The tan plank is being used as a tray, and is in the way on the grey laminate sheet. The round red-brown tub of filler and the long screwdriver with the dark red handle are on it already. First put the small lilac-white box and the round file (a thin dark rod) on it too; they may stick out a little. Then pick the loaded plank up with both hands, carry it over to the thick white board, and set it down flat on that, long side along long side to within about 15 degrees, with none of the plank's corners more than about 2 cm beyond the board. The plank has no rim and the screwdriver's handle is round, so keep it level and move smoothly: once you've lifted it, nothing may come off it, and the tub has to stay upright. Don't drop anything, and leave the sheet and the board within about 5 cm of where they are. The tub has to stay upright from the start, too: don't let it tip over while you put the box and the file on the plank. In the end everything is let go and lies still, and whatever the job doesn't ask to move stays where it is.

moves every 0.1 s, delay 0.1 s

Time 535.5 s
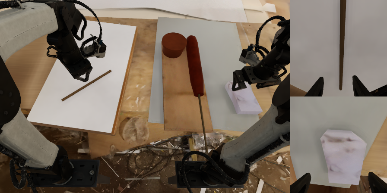C562 R596634328500600502599500512094 L444628336500600501566500425046

R498501497 L500501497
R499501498 L500501497
L500500497
L500500498
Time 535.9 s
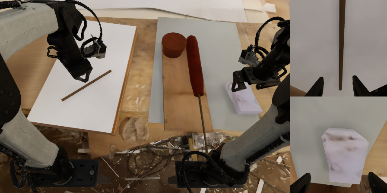C562 R595634328499600501599501512094 L444629336500600500566500425046

L501499498
hold
hold
hold
